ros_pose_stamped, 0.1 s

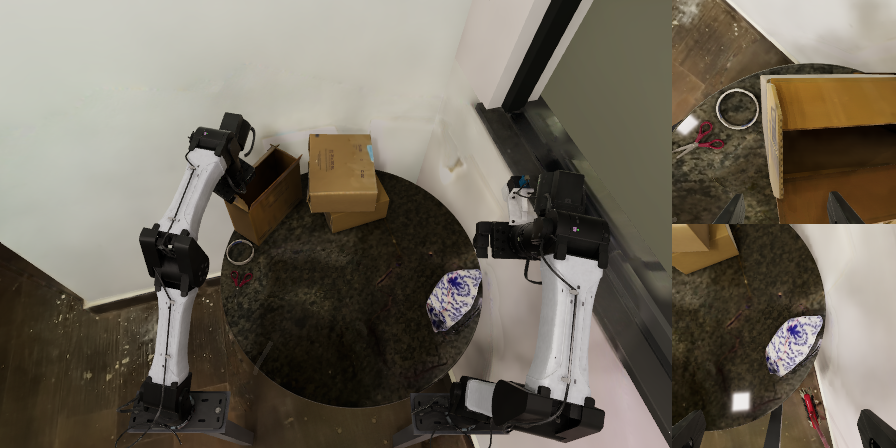R 273 -352 426, 45 2 -89, 0 -100 -2, 95. L 502 225 269, 24 7 -97, 81 -56 16, 51. Camera -116 -15 1114, 53 -2 -85, 0 -100 2
right_pose: {position: {x: 0.2727, y: -0.3524, z: 0.4261}, orientation: {x: -0.972, y: 0.003, z: -0.234, w: 0.011}}
right_gripper: {position: 0.0946}
left_pose: {position: {x: 0.5025, y: 0.2255, z: 0.2688}, orientation: {x: 0.875, y: 0.467, z: 0.122, w: 0.024}}
left_gripper: {position: 0.0513}

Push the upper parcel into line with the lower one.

left_pose: {position: {x: 0.5001, y: 0.2262, z: 0.2623}, orientation: {x: 0.877, y: 0.467, z: 0.113, w: 0.016}}
left_gripper: {position: 0.0517}
